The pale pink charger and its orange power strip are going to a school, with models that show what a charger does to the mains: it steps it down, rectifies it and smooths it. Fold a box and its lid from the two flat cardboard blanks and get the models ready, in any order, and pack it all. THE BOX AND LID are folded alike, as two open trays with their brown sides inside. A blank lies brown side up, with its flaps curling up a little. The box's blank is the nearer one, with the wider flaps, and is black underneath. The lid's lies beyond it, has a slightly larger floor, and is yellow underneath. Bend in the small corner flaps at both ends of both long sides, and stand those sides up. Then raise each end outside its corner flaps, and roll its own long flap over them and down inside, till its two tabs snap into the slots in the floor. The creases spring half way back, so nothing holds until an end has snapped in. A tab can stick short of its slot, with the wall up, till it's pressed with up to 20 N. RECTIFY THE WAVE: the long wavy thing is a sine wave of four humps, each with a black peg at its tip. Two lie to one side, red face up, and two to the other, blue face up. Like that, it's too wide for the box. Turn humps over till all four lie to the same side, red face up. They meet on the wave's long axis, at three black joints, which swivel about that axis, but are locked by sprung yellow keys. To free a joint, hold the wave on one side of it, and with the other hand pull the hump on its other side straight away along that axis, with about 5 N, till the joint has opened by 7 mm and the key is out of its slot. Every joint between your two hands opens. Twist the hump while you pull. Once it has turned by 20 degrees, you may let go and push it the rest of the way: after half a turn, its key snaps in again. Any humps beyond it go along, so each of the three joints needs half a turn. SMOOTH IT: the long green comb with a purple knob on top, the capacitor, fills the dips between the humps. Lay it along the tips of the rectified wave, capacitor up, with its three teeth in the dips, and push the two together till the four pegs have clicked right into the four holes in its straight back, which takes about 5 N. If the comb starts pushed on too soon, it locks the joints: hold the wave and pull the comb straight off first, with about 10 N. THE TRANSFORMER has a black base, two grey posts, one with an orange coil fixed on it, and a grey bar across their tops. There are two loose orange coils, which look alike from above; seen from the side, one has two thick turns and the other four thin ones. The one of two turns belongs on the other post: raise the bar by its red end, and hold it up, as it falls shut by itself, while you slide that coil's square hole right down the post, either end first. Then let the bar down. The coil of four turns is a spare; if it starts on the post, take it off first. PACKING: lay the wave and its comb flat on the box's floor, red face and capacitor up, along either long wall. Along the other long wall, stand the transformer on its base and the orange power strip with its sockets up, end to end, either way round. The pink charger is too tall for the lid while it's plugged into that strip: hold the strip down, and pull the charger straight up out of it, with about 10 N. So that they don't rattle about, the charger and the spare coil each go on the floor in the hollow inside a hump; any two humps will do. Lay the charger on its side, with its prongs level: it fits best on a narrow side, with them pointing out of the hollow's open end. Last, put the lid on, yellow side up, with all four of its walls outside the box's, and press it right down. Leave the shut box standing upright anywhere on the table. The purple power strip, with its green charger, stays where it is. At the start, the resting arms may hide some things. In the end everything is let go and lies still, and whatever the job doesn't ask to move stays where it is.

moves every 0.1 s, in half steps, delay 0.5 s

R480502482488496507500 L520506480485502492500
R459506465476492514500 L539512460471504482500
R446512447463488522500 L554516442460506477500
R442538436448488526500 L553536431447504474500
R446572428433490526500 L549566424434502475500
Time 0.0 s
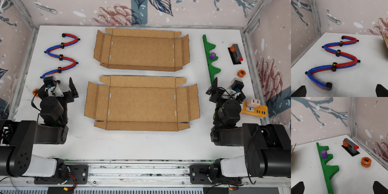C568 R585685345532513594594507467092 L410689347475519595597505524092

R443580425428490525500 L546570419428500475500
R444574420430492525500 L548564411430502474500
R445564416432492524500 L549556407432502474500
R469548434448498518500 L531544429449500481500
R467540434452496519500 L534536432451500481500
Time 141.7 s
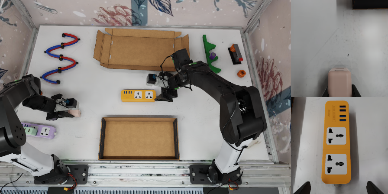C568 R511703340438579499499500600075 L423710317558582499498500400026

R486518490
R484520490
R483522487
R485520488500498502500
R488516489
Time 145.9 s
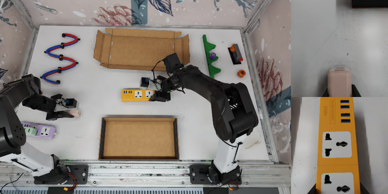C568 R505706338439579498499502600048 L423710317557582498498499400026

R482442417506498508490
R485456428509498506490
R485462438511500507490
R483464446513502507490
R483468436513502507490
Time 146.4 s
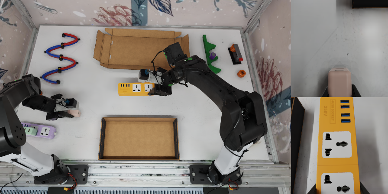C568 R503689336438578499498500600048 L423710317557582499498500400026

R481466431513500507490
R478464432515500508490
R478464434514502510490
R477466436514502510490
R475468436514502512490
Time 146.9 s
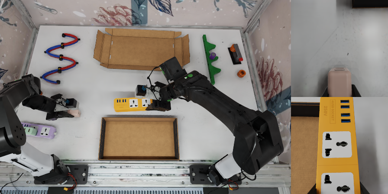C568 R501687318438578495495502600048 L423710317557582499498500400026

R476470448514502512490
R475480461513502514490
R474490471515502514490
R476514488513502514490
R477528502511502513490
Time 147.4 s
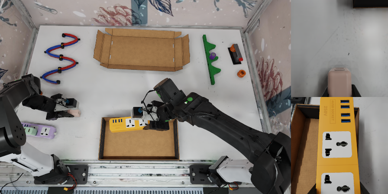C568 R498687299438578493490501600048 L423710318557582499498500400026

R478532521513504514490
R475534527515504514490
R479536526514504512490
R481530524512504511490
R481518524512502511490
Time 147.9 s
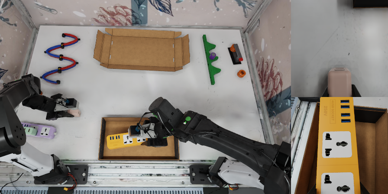C568 R496692286439578491487501599048 L423710318557582499498500400026

R484508523512502511490
R485504519510502509490
R487502517510502509490
R490502516509502506490
R491500518509502506490
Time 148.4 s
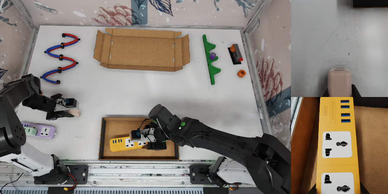C568 R497705285440579491488502599048 L423710318557582499498500400026

R489500518509502506490
R492500516507502506490
R492502515507502504490
R495502513505502503490
R497500512506502501490
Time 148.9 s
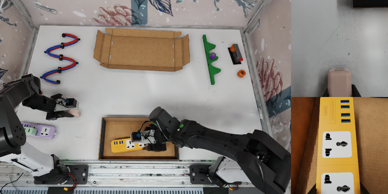C568 R498709285440580490488503599048 L423710318557582499498500400026

R499500510
R500500508
R501500511
R501500511
R501500511
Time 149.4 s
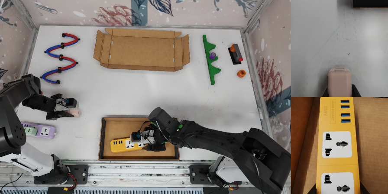C568 R497710285439579491488502599048 L423710318557582499498500400026

R499500510
R501500511
R501500513
R501500511
R501500511
R499500510
R501500511
R485490509507498506490
R470480505508494508490
R465478501508490510490
R460476496508488508490
R460476496506488508490
R460474494508488510490
R468474502508492510490
R474478506506494508490
R475480508506496508490
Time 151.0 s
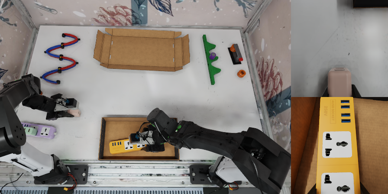C568 R495710284439579490485502599048 L423710318557582499498500400026

R481484510507498506490
R488490507505498503490
R492494508505500503490
R496498507506500501490
R498500508
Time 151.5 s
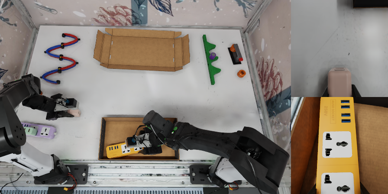C568 R493711281440579487480502598048 L423710318557582499498500400026

R498500508
R498500508
R498500508
R498500508
R499500506
R499500506
R499500506
R499500504
R499500504
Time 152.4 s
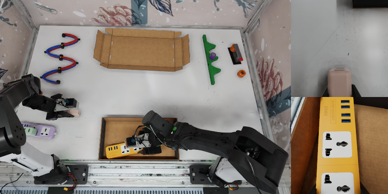C568 R492711281440579486480502598048 L423710317557582499498500400026

R499500504
R499500504
R499500504
R499500504
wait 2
R500500502500500498514 L500500500500500500523
R500500502500500498513 L500500500500500500523
R500500502500500498511 L500500500500500500520
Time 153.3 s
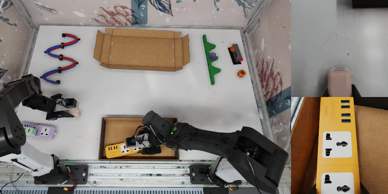C568 R492711282439579487480500598048 L423710317557582499498500400026

R500496500
R498494500
R498494500
R502468499496500499500 L499472496497500503500
R507440496495500497500 L498444493496498507500
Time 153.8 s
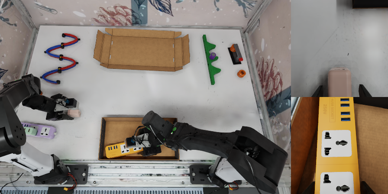C568 R492711282440579488480499598059 L423710317557582499498500400047

R502418499495504495500 L490432498497498520500
R491402502497506497500 L484428504502496533500
R475430492490514483512 L485438502503496544500
R463460476481522468512 L485448500500496549500
R451480467478524463520 L484456500500494548500
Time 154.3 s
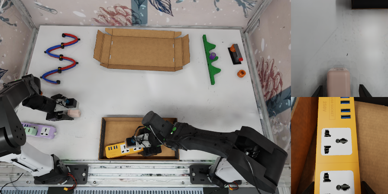C568 R493711282442580488480500598059 L423709317558582498498498400048

R454492470478526463514 L483462504502494542500
R465494475482526466507 L483468504503494536500
R477492484486522474500 L482472506505494528500
R481490487490518481507 L488470507506496526500
R486490490491514485507 L490470508507498522500
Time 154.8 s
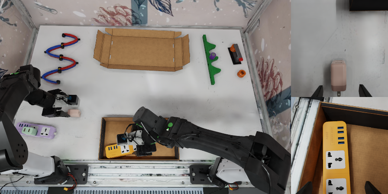C568 R486697281445583489483502599074 L423698317541591498498499400048

R484490490492510490500 L493468511507498520500
R484488492493506494500 L493470511508498518500
R484488492495506495500 L493470511510498517500
R484488492495504497500 L495472511511500515500
R487488495495504497500 L495474511509498513500
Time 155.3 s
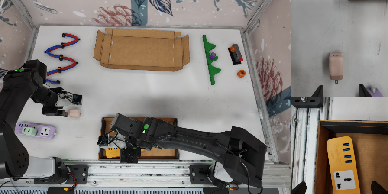C568 R477697277458590487494511599089 L422695316525597496498496400048

R491494496496504499500 L493476513510498509500
R493498496496502501500 L493480513511498507500
R493496496 L493482513511498507500
R495496497 L495482513511498505500
R495494495 L495482513511498505500
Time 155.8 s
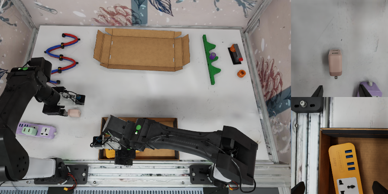C568 R474698276461591486496513599090 L422693316517598495497496400048

R497494495 L495482513511498505500
R497494495 L495482513511500505500
R497494495 L495482513511500505500
R497494495 L495482513511500505500
R497494495 L495482513511500505500
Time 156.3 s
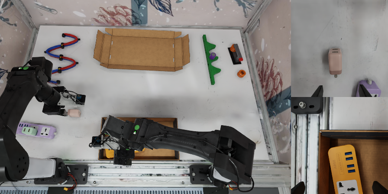C568 R473698276461591486496513599090 L422693316516599495498495400048

R497494495 L495482513511500505500
R497494495 L497484514509500504500
R497494495 L497488512508500502500
R497494497 L498494508
R499496498 L499498504
L499498504
L499498504
L499500504
L499500504
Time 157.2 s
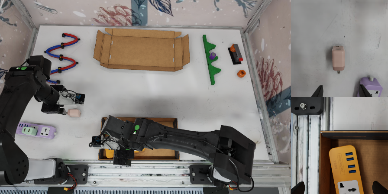C568 R473698275460591486497514599090 L421690317514599499498499400048

L499500504
L499500504
L499500504
L499500504
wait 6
R498512501
R497528503
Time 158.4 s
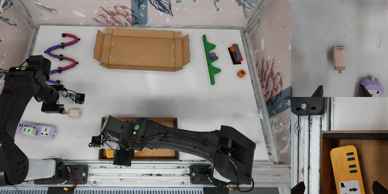C568 R473698275461591485497515599090 L421690317514599500498500400048

R497536503
R499544504
R503546503
R503544505
R503534505
R503532505
R503530503
R505532503500502500500
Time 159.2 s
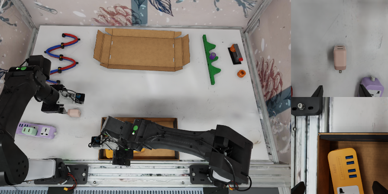C568 R472701275460591485497515599090 L421690318514599500498501400048

R505534503
R505534503
R505528503
R507524504500500500495
R508520502500500500495
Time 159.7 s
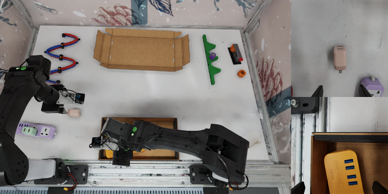C568 R471705276460590485497515599090 L421690318514599500498501400048

R508518502500500498494
R508516500500500498494
R510516502500502498494
R509516504500502498494
R509516504500502498494
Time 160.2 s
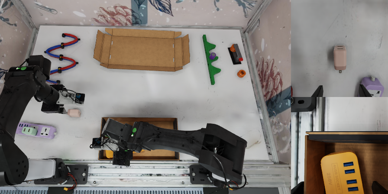C568 R471707276459590485497515599087 L421690318514599500498501400048

R510516502500502498494
R510516502499502498494
R510518502499502498494
R511516505500502498494
R511518505501502496494
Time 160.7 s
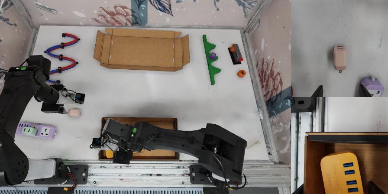C568 R471707276459590485497515599077 L421690318514599500498501400048

R511518505501502496494
R511518505501502496494
R511518507503502497494
R511518507503502497494
R513518507503502497494
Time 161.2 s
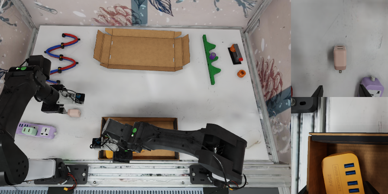C568 R471707275458590484496515599066 L421690318514599500498501400048

R513518507503502497494
R513518507503502497494
R513518507503502497494
R513518507503502497495
R513518507503502497495
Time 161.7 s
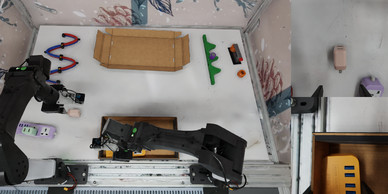C568 R470707275458590484496516599056 L421690318514599500498501400048

R513518507503502497507
R511518505
R512518503
R512518503
R512518503
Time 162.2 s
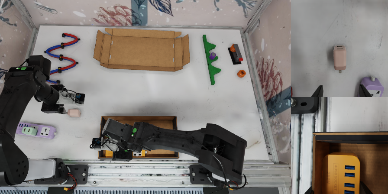C568 R470707275458589484496516599054 L421690318514599500498500400048

R512518503501500494500
R512518503501500494500
R512518503501500494500
R512518503501500494500
R512518503501500494500
R512518503
R512516503
R512518503
R512518503501500494522 L498498531499490504494
R512518503501500494522 L495496561498478508494
R508510502501500496513 L494494573498476508500
R503466505500500498500 L496494581498476508494
R507432504 L496494580500478508494
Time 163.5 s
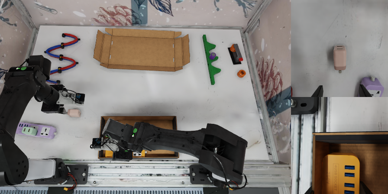C568 R470707275457589484497516599053 L421690318514599500498500400048

R509410504499500498500 L499492578500480506500
R500386508501500504500 L499498551499486506500
R493374511502500509500 L498500524497492503500
R494384509502500509500 L498504508495496503500
R520420526504508507500 L500502506
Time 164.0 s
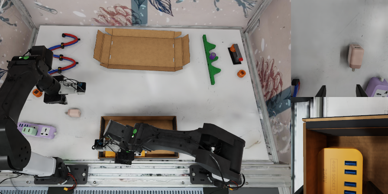C568 R473710275462591484497516599075 L421689328511599501509500400038

R547450543505516505500 L500502508
R567472561507522504500 L499504510
R552478546507516504500 L499504510
R549478543507516506500 L499504510
R548474545507516506500 L499504510
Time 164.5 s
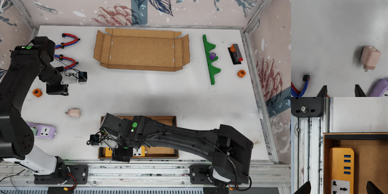C568 R472694277461591485497515599075 L421688335509600502516501401037

R560472555506520508500 L499504510
R542470546508516508500 L499504510
R544472544508514508500 L500504508
R546474545508514508500 L500502506
R559476552508518508500
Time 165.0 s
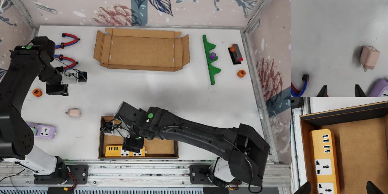C568 R483694286461592492509513599075 L420688335509600502516501401037

R542472544508514508500
R539472541508514508495
R544474544508514508495
R558476554506518508500
R565474562508520508500
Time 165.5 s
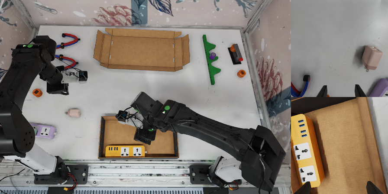C568 R495693296460592499522510597075 L420689336508600501516500401037

R560472557508520510500
R557474550508518510500
R557474552508518510500
R554474555508516510500
R553476559508516508500
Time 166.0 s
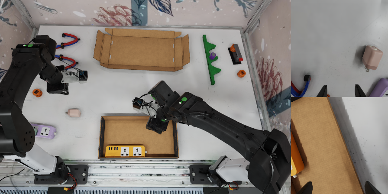C568 R506693306460592507536508593070 L420689336508600501516500401037

R533476541508510508500
R532476543508510508500
R534474552508512510500
R547474566510518511500
R533472558510514509500
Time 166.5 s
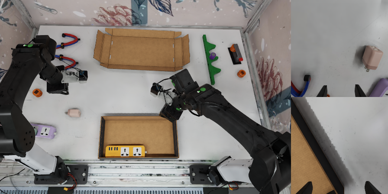C568 R521692318462591516551506586070 L420689336508600501516500401037

R531470557512512509495
R536468561512514509495
R548470570512518509500
R536470559511514507500
R535470558513512507500
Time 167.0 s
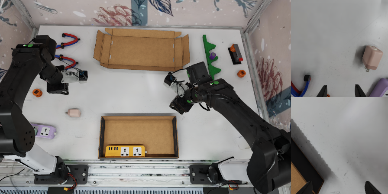C568 R532693327464591522561505579070 L420689336508600501516500401037

R538470559513514507500
R552470571513518507500
R540470560513514507500
R538470559513514507500
R540470560513516507500
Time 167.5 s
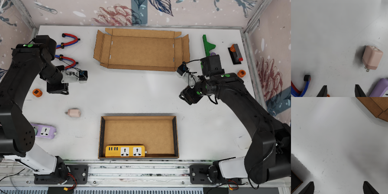C568 R543692337467590529571503571066 L420689336508600501516500401037

R554468572513520507500
R542470560513516507500
R542470560513516505495
R544470561511518505495
R558470573513524505500
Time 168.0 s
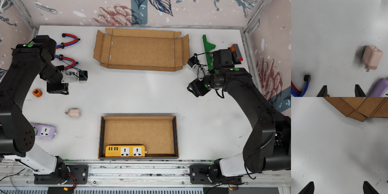C568 R553692345470589534578502562066 L420689336508600501516500401037

R547470559511520505500
R549472558512522503500
R552472561512522503500
R568472573512526503500
R555472560512522503500
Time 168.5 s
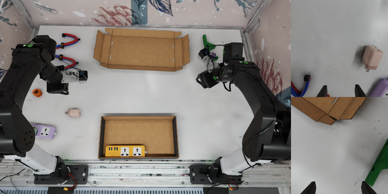C568 R564692355475588540585501552061 L420689336508600501516500401037

R555472560512522503500
R555472560510524502500
R568470571512526501500
R554474553510522502500
R555476549508522502495
